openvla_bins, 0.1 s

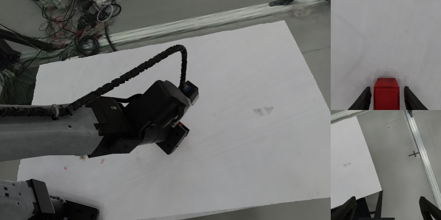R 422 -32 226, 24 -6 97, 96 15 -23, 93. L 28 42 568, 45 4 89, 70 60 -39, 49. Camera 562, -12 -44 -89

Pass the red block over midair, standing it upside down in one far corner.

128 128 128 128 128 128 255 128 128 127 128 129 128 42
